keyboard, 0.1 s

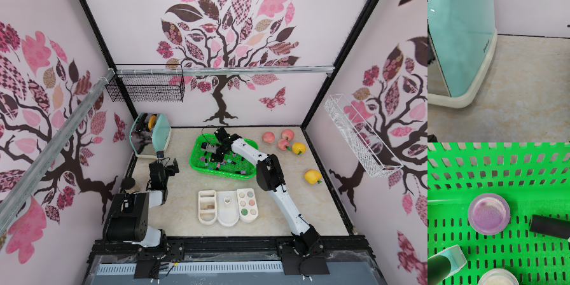R -18 861 600, -50 86 11, 21 -1 98, 32. L -264 769 520, -10 32 94, 99 0 11, 94. Camera 887, -1 76 64, 100 1 0

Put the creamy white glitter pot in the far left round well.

R> d1 r6 s1 x12
